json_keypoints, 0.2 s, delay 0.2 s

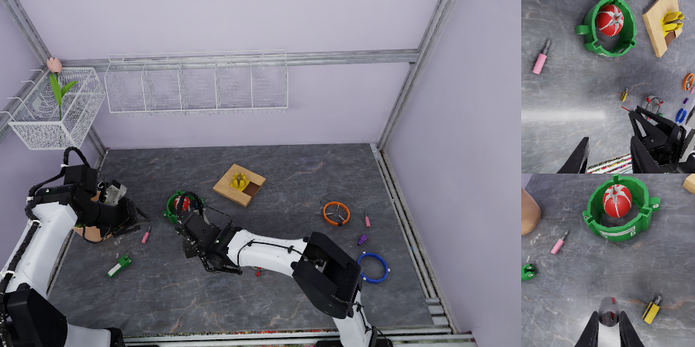R 295 128 97, 50 45 -74, 37 -88 -28, 20. L 302 258 181, 28 -47 -84, 26 -81 53, 39. Camera -106 -60 888, 63 -1 -78, -2 -100 -1
{"right": {"points": [234.2, 74.2, 185.3, 287.2, 145.7, 102.4, 302.2, 110.2, 91.1]}, "left": {"points": [268.8, 314.1, 281.3, 309.9, 234.7, 196.1, 295.0, 281.9, 164.9]}}

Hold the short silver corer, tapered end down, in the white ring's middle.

{"right": {"points": [293.4, -2.7, 235.9, 374.7, 78.8, 200.5, 379.3, 65.6, 186.2]}, "left": {"points": [353.5, 262.8, 272.8, 393.8, 153.3, 229.0, 342.5, 170.9, 189.3]}}
